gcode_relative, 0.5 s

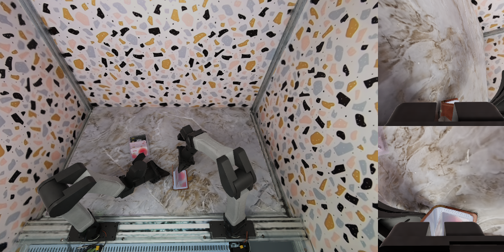R 249 -67 67, -7 44 -89, 8 -89 -45, 0. L 249 -5 29, 61 -63 -48, 8 -55 83, 0. Camera -123 -90 870, 64 -3 -77, -2 -100 2

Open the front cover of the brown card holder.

T1 G91 G1 X0.1 Y-4.7 Z8.6 A-0.3 B0.1 C-0.3 S0.0
T2 G91 G1 X0.2 Y-0.4 Z1.8 A-0.4 B-0.3 C-0.1 S0.0
